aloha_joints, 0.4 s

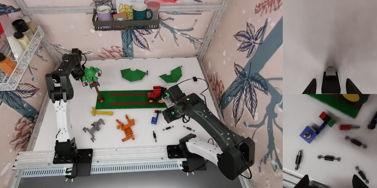R joints 26 55 45 -66 1 1, 164 -225 132, 23 11 -97, 42 -91 -1, 63. L joints 2 144 127 -60 -7 -32, 536 346 37, 21 14 -97, 57 -82 0, 44. Camera -193 -48 893, 55 -3 -83, -4 -100 0
[0.035, 2.508, 2.211, -1.054, -0.130, -0.553, 0.46, 0.458, 0.951, 0.793, -1.152, 0.011, 0.021, 0.66]

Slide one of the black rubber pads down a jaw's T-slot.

[0.035, 2.508, 2.211, -1.055, -0.130, -0.549, 0.14, 0.458, 0.951, 0.793, -1.152, 0.011, 0.021, 0.66]
